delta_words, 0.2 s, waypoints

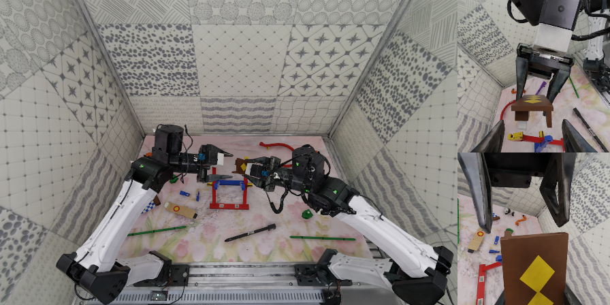R 64 513 358, -84 29 46, 23 -58 78, 46. L 0 475 341, 96 25 9, -4 45 -89, 61. Camera 881, 0 77 64, 100 0 0

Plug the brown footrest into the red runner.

R down 2 near 1 tipaway 0 close 46 L left 12 up 6 near 4 tipaway 0 open 1
